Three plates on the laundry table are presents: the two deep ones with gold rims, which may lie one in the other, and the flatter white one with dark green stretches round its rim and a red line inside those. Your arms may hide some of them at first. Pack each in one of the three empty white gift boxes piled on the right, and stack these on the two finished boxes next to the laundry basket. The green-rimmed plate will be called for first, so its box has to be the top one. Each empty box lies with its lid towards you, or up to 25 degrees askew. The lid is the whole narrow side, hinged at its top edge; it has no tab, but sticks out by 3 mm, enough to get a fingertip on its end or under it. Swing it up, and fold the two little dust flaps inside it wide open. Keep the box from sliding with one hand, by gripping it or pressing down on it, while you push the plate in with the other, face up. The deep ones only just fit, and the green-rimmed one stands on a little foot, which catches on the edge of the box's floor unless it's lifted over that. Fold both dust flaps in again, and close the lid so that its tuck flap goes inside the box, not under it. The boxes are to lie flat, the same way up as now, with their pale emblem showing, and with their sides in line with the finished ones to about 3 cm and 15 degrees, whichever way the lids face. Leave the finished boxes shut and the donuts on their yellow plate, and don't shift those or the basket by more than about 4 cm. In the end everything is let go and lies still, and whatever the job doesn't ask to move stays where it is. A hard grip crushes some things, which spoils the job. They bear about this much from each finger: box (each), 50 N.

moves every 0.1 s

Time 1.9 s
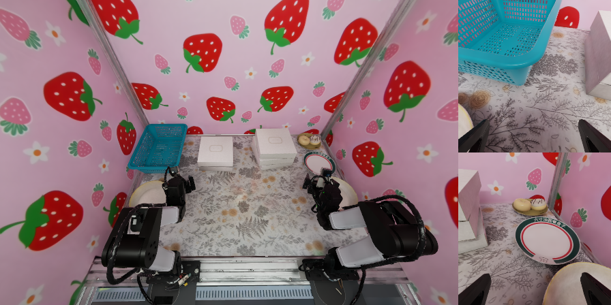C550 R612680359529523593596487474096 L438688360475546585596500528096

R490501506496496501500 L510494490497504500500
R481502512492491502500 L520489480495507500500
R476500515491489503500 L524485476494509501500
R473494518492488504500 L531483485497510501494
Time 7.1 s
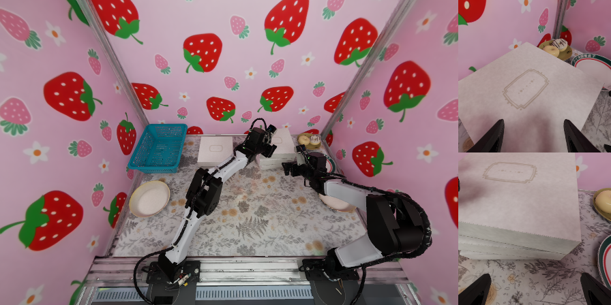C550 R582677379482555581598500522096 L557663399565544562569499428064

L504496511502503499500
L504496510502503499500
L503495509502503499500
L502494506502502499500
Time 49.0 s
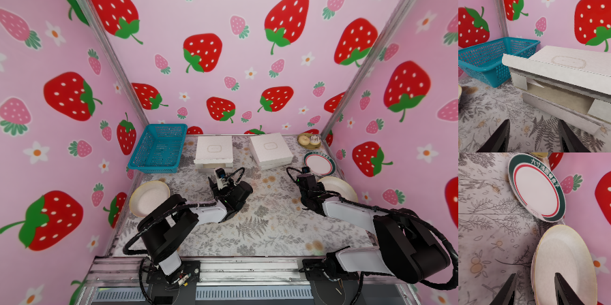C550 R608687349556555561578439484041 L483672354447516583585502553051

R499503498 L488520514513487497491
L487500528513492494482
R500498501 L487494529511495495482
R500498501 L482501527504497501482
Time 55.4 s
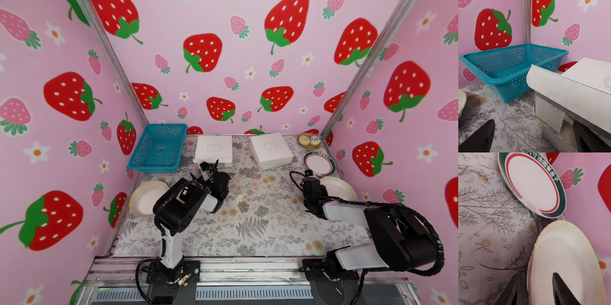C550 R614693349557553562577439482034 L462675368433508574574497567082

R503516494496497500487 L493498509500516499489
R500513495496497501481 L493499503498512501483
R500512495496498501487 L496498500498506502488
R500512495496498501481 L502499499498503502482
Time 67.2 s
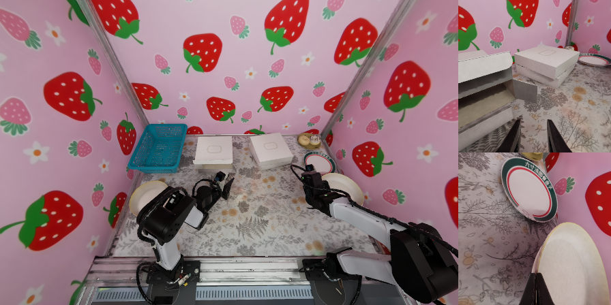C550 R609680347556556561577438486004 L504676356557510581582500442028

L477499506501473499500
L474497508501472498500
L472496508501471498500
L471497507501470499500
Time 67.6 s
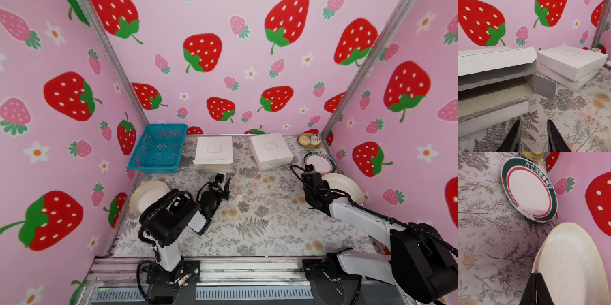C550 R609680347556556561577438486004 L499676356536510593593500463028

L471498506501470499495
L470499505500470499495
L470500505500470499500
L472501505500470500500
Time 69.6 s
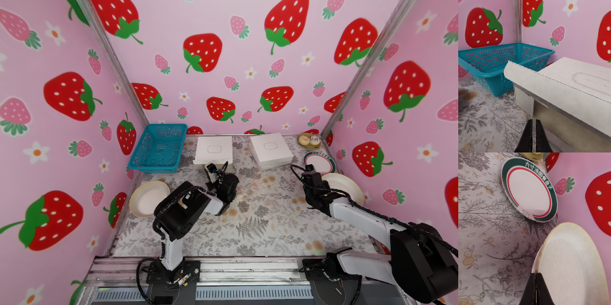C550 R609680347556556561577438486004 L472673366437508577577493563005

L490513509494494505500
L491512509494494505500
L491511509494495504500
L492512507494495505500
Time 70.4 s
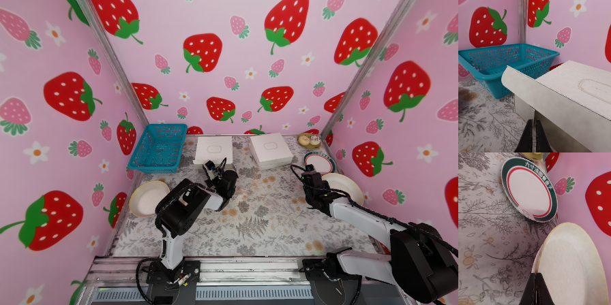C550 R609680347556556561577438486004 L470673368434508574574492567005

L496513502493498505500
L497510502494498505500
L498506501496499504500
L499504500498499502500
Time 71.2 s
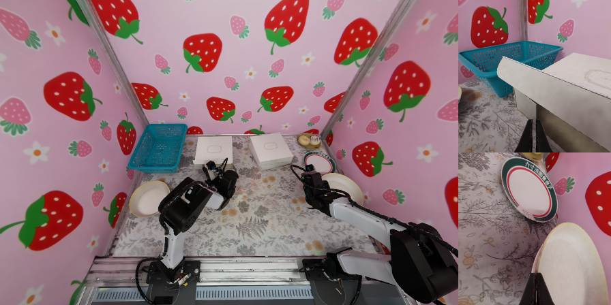C550 R609680347556556561577438486004 L469676369432509573573499568005

L500499500500500500522
L500499500500500500522
L500499500500500500512
hold
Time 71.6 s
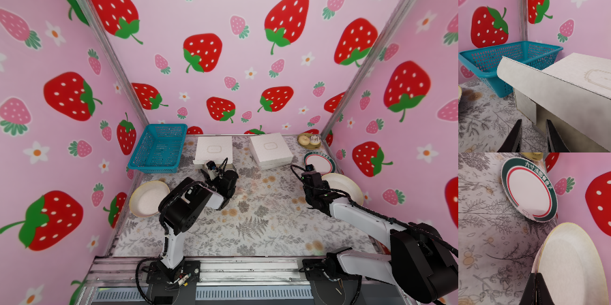C550 R609680347556556561577438486004 L469676369432509573573499568026

hold
hold
L500499500500500500523
L500499500500500500523
L500499500500500499512
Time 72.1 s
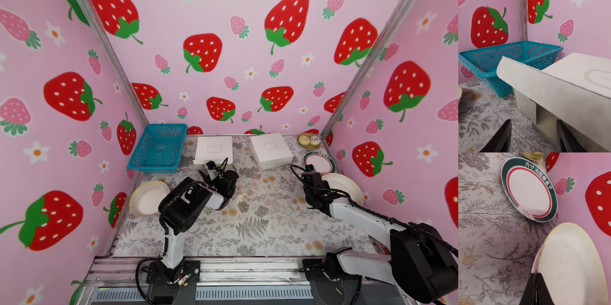C550 R609680347556556561577438486004 L469676369432509573573500568048

hold
hold
L500498500
L500497500502500499523
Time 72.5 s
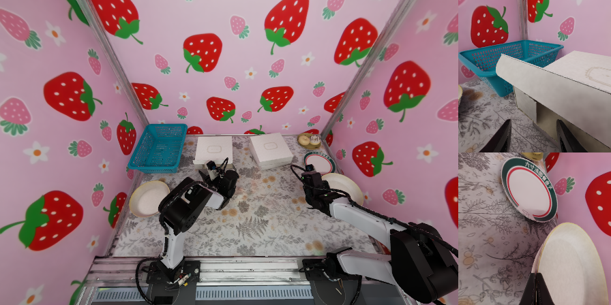C550 R609680347556556561577438486004 L469677369432510572573501568054

L499496499502500499523
L493495498502497500512
L486495497502493501500
L482495496502492502500
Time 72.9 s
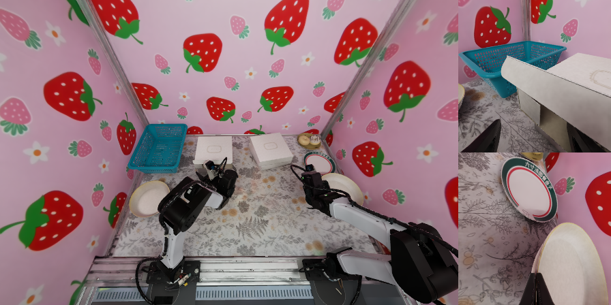C550 R609680347556556561577438486004 L467676369429509570571500571071

L481495497502492501500
L488496502503496499493
L493497506503500497493
L494496505503508496489
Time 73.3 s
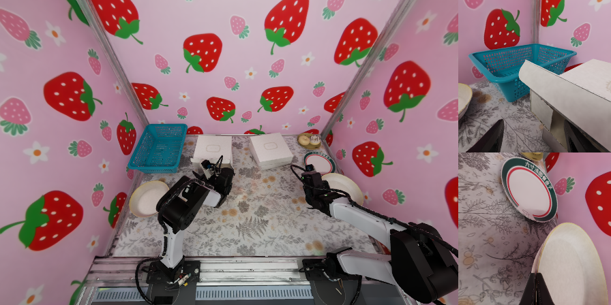C550 R609680347556556561577438486004 L462675369426508567567497574063

L495495504502515497492
L495497499500513499489
L498497497499509501492
L502498497498505502500
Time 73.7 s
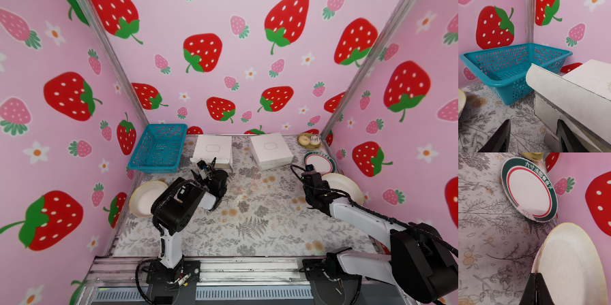C550 R609680347556556561577438486004 L459675369431509572572496569050

L501501494497503502500
L501502492498502502493
L501502489498502502493
L502503490498502502500
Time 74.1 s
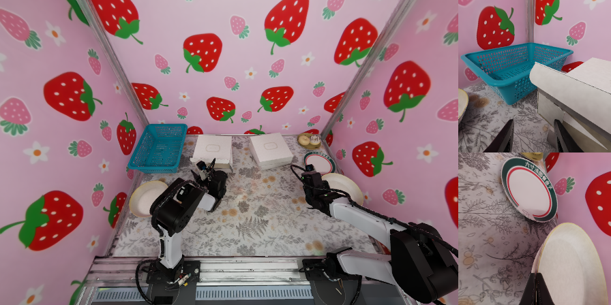C550 R609680347556556561577438486004 L459675368431509572572498569043

L501501493
L502499495
L502499496
L502499496
L503499496
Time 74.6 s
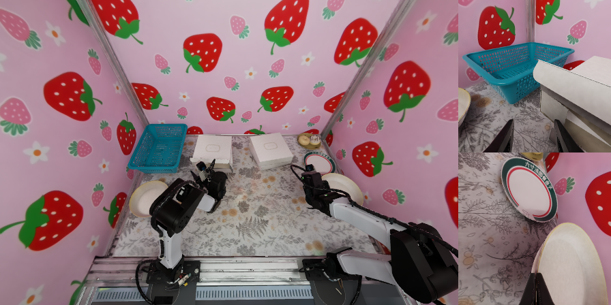C550 R609680347556556561577438486004 L459675367431509572572499569043

L502499496
L502499498
hold
hold
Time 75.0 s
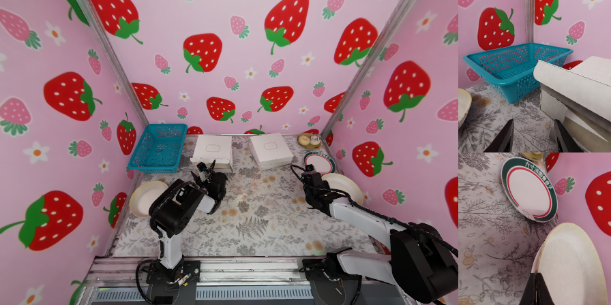C550 R609680347556556561577438486004 L459675366432509573573499568043

hold
hold
L503501503500502499490
L505501505500504499490
L507501507501505499494
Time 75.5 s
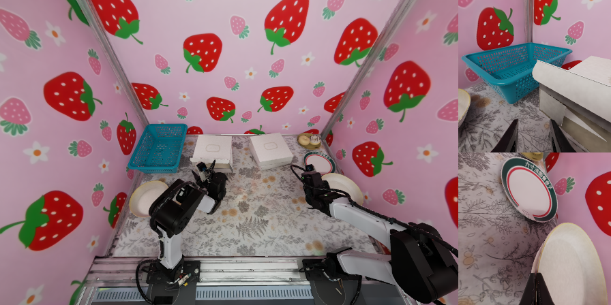C550 R609680347556556561577438486004 L459675366433509574574499567034

L508501507501505499500
L508503508500505500490
L508506509499505501490
L507507509498505501495
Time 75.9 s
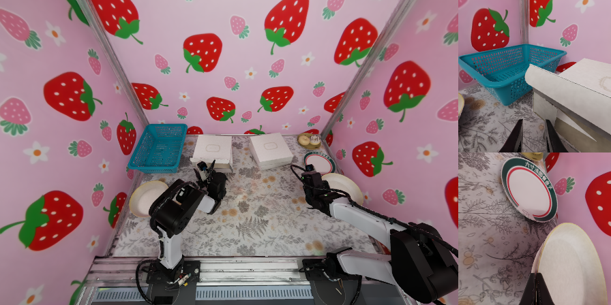C550 R609680347556556561577438486004 L461674368436508576576497565024

L506508507498504501500
L505508506498503501500
L504508505
L503509505
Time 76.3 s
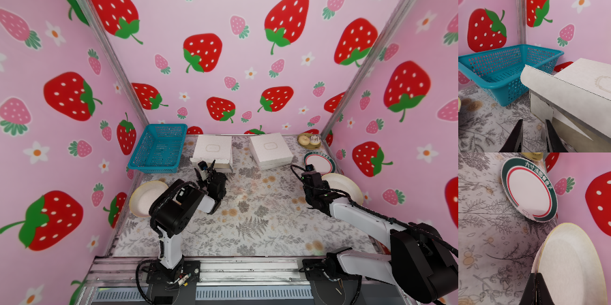C550 R609680347556556561577438486004 L461674368437508577577498563024

L503509505
L503507504
L502502504
L501499503
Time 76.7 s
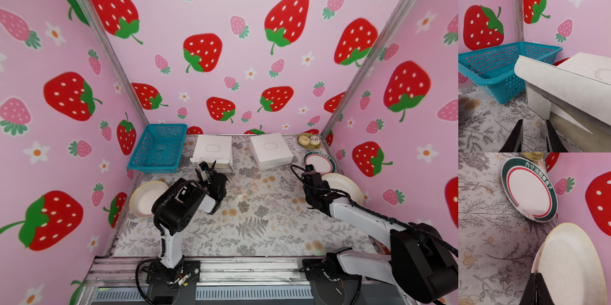C550 R609680347556556561577438486004 L462676369438509578578499562024

L501498502
hold
hold
hold
L499501500500499500519
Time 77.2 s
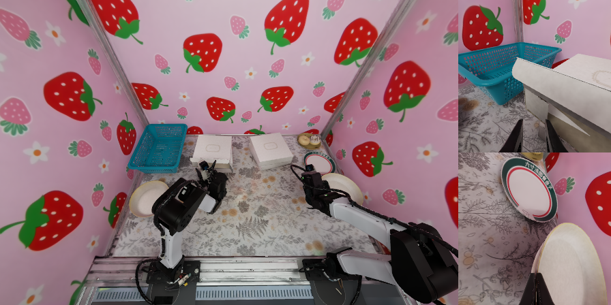C550 R609680347556556561577438486004 L462676369438509578578499562028

L499501500500499500519
L499500500500499500510
hold
hold
hold
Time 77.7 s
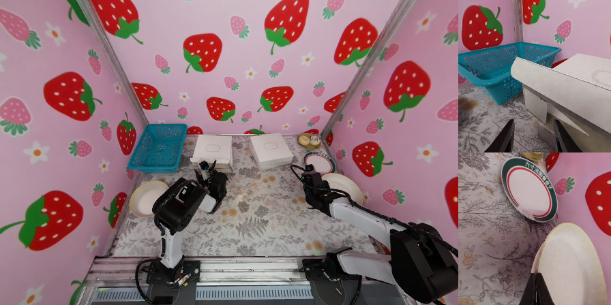C550 R609680347556556561577438486004 L463676370438509578578499562042

L499500499500500500520
L499500499500500500520
L499500499500500500511
hold
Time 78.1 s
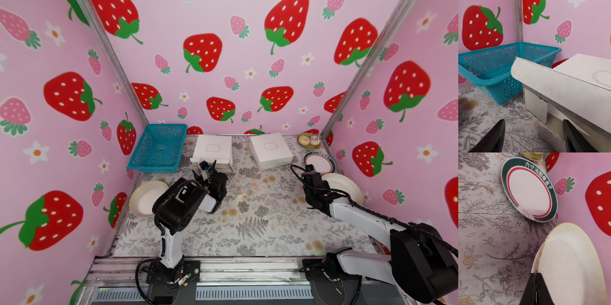C550 R609680347556556561577438486004 L463676370438509578578499562062

hold
hold
L500500499500500500519
L500500499500500500519
L500500499500500500511
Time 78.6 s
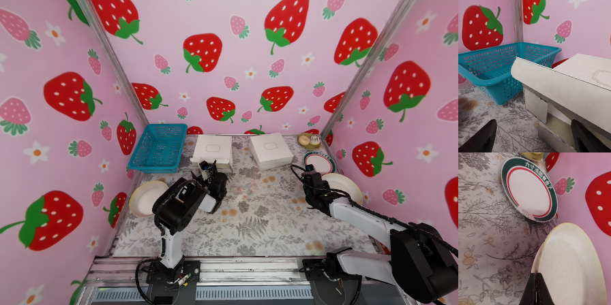C550 R609680347556556561577438486004 L463676370438509578578499562081

hold
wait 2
L493500500500498500500
L488500501500497500500
L484500501500496500500
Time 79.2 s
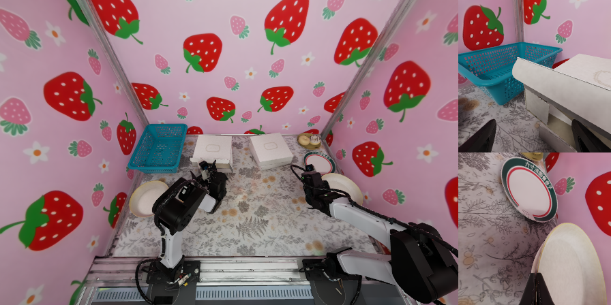C550 R609680347556556561577438486004 L462676370438509578578499563081

L481500501500495500500
L485500501500496500500
L488500501500497500500
L489500500500497500500
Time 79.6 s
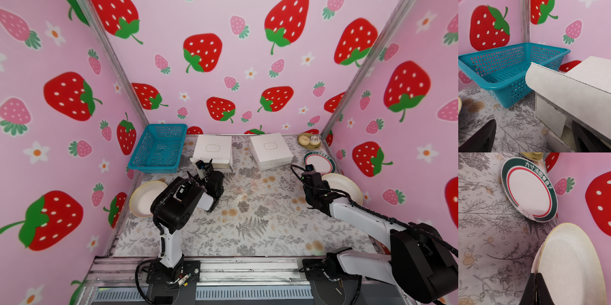C550 R609680347556556561577438486004 L457676370434509575575499566081

L491500500
L492500500
L493500500
L495500500500499500489
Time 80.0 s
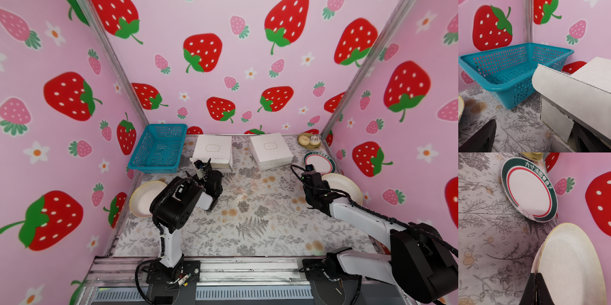C550 R609680347556556561577438486004 L455676370433509573574499568079

L497500500499499500489
L499499499500499500483
L500498498500499500489
L500497496500500500484
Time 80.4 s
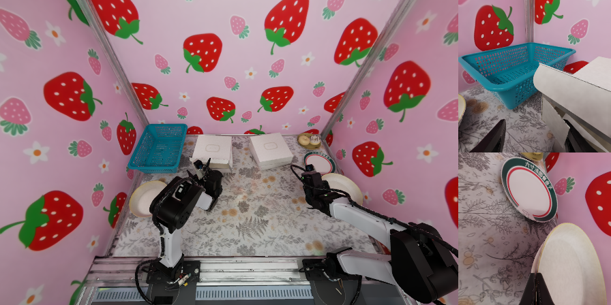C550 R609680347556556561577438486004 L455676370432509573573500568058

L500497495500500500489
L499497495500500500494
L500496497
L500495498
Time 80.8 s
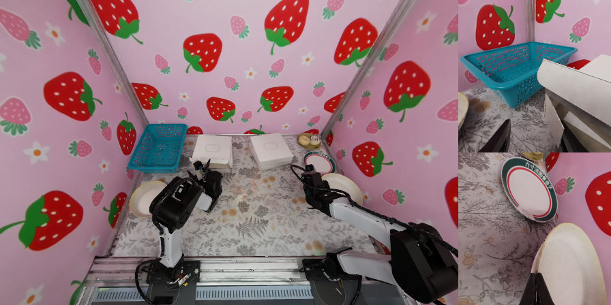C550 R609680347556556561577438486004 L454677369432509572573501569050

L500494499
L501494499
L501495499
L501496499
hold
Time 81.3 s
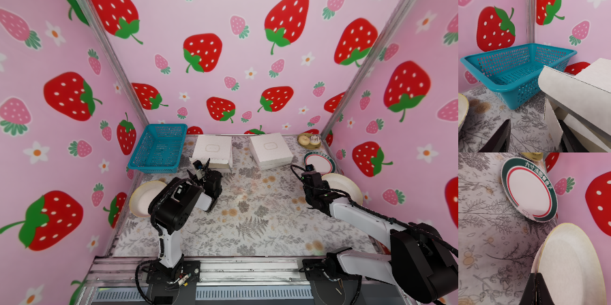C550 R609680347556556561577438486004 L454675369432509573573499569050

hold
hold
hold
hold
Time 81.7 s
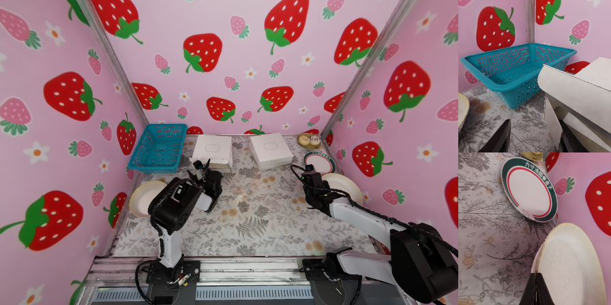C550 R609680347556556561577438486004 L455675369432509573573500568050

hold
L498499499501500499489
L497498498501500499489
R500501500 L495498497501501499483
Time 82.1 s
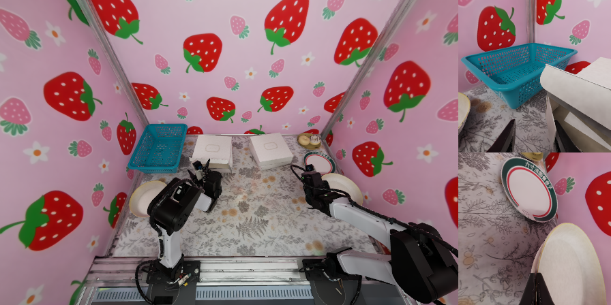C550 R609680347556556561577438486004 L454675368432509573573500568037

R500502499499500500497 L493497498502501499489
R487500492498493500497 L490498498502502499494
R473497486498486500497 L488497499502502498500
R470497484497485500497 L487496500502502498500
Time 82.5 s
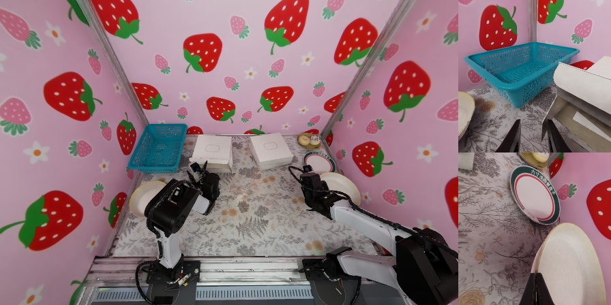C550 R604678346551555566579439490004 L452676366432510573573499568029

R467499481496482499497 L484496504
R467503479494481498497 L481498507502501500500
R472506480494483497497 L482499508
R470504480495482498497 L487500502500500502500
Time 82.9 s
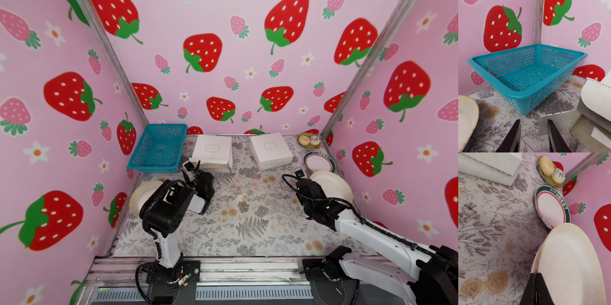C550 R593674341538555575579439505004 L446675366431509572572497569029

R469503480495480497497 L493503496498499502500
R474504482495483497497 L495504495497499502500
R473504483496482498497 L507503488
R472505483496481498497 L519502479498501501500
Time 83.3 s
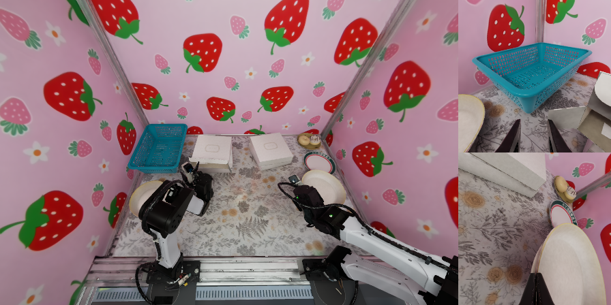C550 R584672337524554580577439519004 L446676364431510572572500569029

R474506483496482498497 L522502477
R468504482496479498497 L525493484495508500500
R464504481497477498497 L523484491492512499500
R472506485497482498497 L516486496493510499500
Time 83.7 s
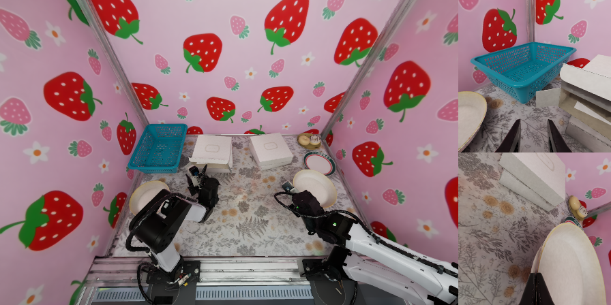C550 R574670331506554584571439534004 L454670358437512577577500563029

R471506484497480498497 L519488499489514500505
R469506483498479497497 L526494502484518502505
R463505480498474497497 L529485505482522502506
R459504479498472498497 L531475510483524500500
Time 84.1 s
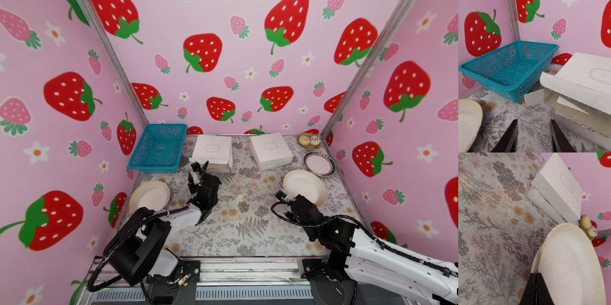C550 R565670326490555583562438549004 L460663357450520584587505550035

R460503481499471499497 L529474515482525500500
R459502481500470500497 L527478517480526502500
R458500482500470500497 L524484523479526503505
R456498483501469501497 L521487529479527503505
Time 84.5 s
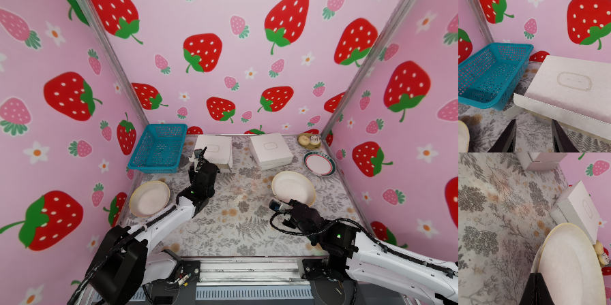C550 R555671320471557576545438564004 L467653363470533590595509528039

R456496485501469502497 L519493535480527503506
R456495485502468502497 L520498539480528502500
R456495486502468502497 L520506542480529503505
R456494487502468503497 L519508542481530502500
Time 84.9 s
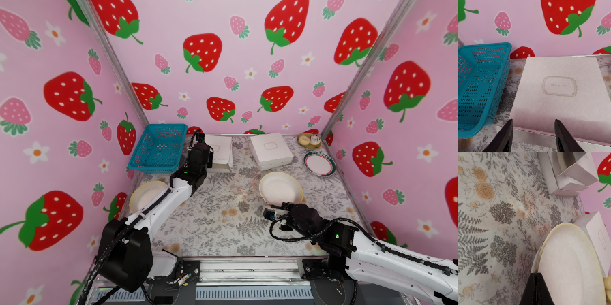C550 R546672316453560565524438575004 L469650375489549587599513505046

R455491488502467504497 L518507542483530501500
R455486489503467506497 L518506542484529500500
R452480491504465508497 L518508541485529500505
R449472493505464511497 L517511540485529499505
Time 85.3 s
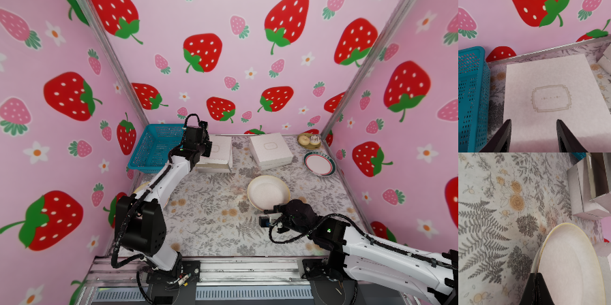C550 R539676313441565548501441581004 L471651388508562578597512480050

R441468497506472512497 L515517533485528499506
R436467499507479512497 L513521528486527499500
R442469501507486511497 L512521519488523498500
R442471500506490511497 L511522515489521498500
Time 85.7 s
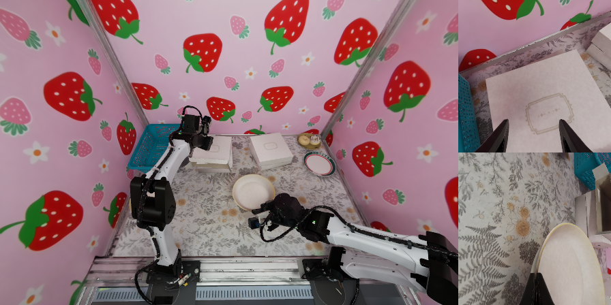C550 R526675312433564538488441580004 L473656398524572565591507459054

R443472502505494511497 L509523513490520498500
R439474502505496511497 L508524515491519498500
R452475504504498511497 L505520511493515498500
R453476505504499512497 L504513506496510498500
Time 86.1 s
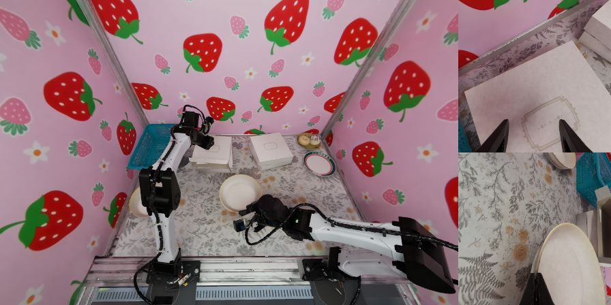C550 R513674311432564535484440578004 L475662401532578554585502447054

R451478505503500511497 L503506503499507498500
R443479505503500511497 L502499506502505498500
R451479502502499511497 L501498508503504498500
R452480502502499511497 L501498509503503498500
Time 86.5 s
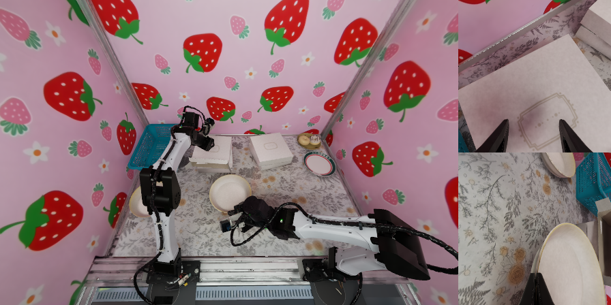C550 R501675311432564536484439578004 L475663400533579552583501445054

R451482503501499511497 L501498509502503498500
R443486503501499510497 L501498509502502498500
R453486501501498510497 L501498509502502498500
R453486500501498510497 L501500508502502498500
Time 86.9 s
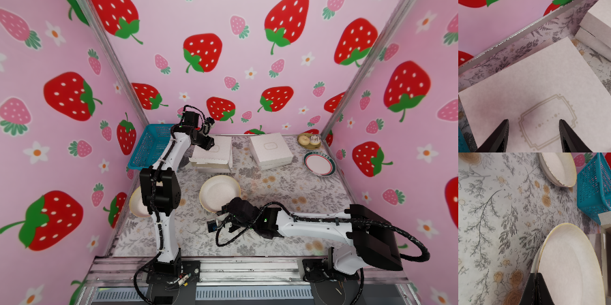C550 R490677311432564536484439578004 L475662401534578552583501444054

R453485500501499510497 L500502507502502498500
R448486500501499510497 L500503506
R452488498500498510497 L500500505
R467488506500498509497 L501498504
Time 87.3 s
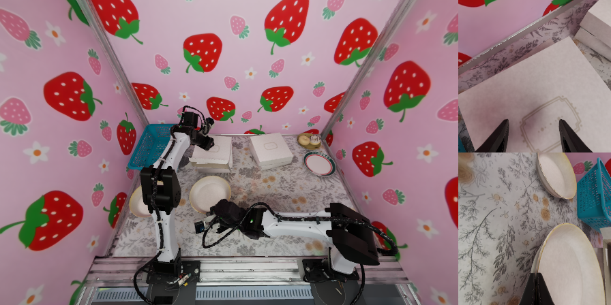C550 R478678311431563535484439578004 L475663402536578552582500443054

R479487514500498509497 L501497503
R485485516500498509497 L501497502
R487485517501498509497 L500498501
R486485514501497509497
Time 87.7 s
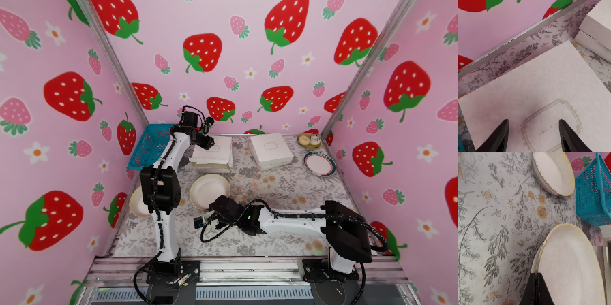C550 R478679315431563537486439578004 L475663402536577553582501443054

R484485510501496509497
R483484509501496509497
R483483510502496509497
R484483510502496509497
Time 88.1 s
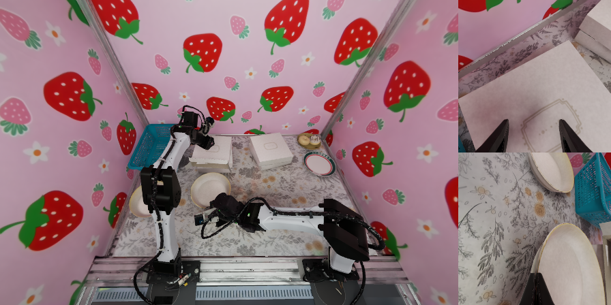C550 R478679317432563537487439578004 L475663402536577553582501443054

R484483508502496509497
R484483505501495509497
R483483503501495509497
R483483502501495509497
